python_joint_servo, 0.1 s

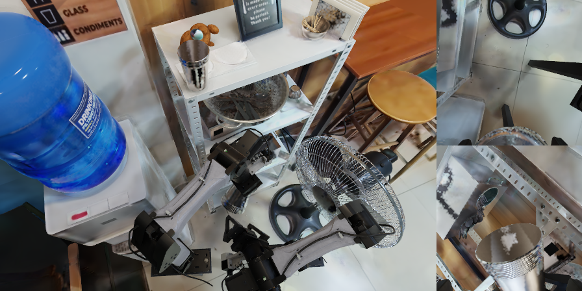R joints 111 65 44 -75 62 -32, 84 -10 -335, 84 26 -48, 17 71 68, 92. L joints -44 86 84 -72 11 13, 209 -46 -302, 7 -32 -95, -85 -51 11, 62. Camera -83 47 458, 50 0 -87, -5 -100 -2
right.servo_j([1.931, 1.138, 0.768, -1.302, 1.076, -0.550])
right.gripper.move(0.092)
left.servo_j([-0.767, 1.499, 1.472, -1.248, 0.196, 0.222])
left.gripper.move(0.062)

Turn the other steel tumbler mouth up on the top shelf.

right.servo_j([1.945, 1.159, 0.730, -1.382, 1.125, -0.514])
left.servo_j([-0.784, 1.540, 1.432, -1.290, 0.236, 0.258])
left.gripper.move(0.052)
